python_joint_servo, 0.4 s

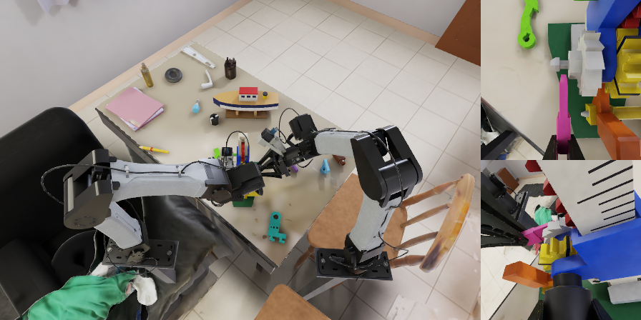R joints 24 106 56 -21 -64 -39, 252 -31 91, -24 88 -41, 89 2 -46, 36. L joints -68 88 58 -49 -27 -66, 183 63 97, 49 2 -87, 2 -100 -1, 9. Camera -189 0 857, 53 3 -85, 5 -100 -1
right.servo_j([0.422, 1.842, 0.979, -0.371, -1.121, -0.674])
right.gripper.move(0.036)
left.servo_j([-1.186, 1.541, 1.017, -0.855, -0.478, -1.161])
left.gripper.move(0.009)

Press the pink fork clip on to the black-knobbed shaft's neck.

right.gripper.move(0.000)
left.servo_j([-1.156, 1.550, 1.023, -0.833, -0.473, -1.124])
left.gripper.move(0.000)
